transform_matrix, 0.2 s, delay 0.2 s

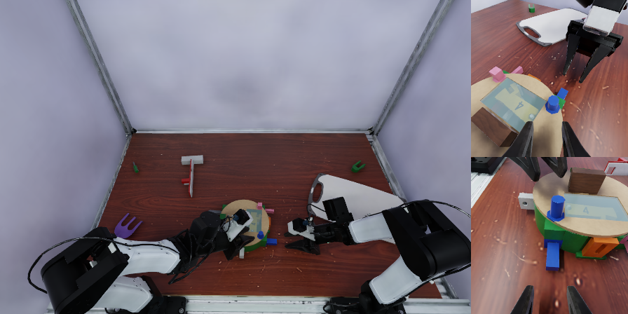R 202 -105 38, 3 87 -49, 100 -1 4, 31. L 197 26 90, 39 -80 -47, -89 -46 5, 31. Camera -155 47 862, 66 2 -75, 1 -100 -2
right matrix: -0.031 0.999 0.030 0.202 0.491 -0.011 0.871 -0.105 0.870 0.042 -0.491 0.038; gripper: 0.031
left matrix: 0.256 -0.886 0.387 0.197 -0.394 -0.461 -0.795 0.026 0.883 0.051 -0.467 0.090; gripper: 0.031

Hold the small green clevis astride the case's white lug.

right matrix: -0.028 0.999 0.034 0.201 0.501 -0.015 0.866 -0.106 0.865 0.041 -0.500 0.035
left matrix: 0.256 -0.885 0.390 0.197 -0.394 -0.463 -0.794 0.026 0.883 0.050 -0.467 0.090; gripper: 0.032
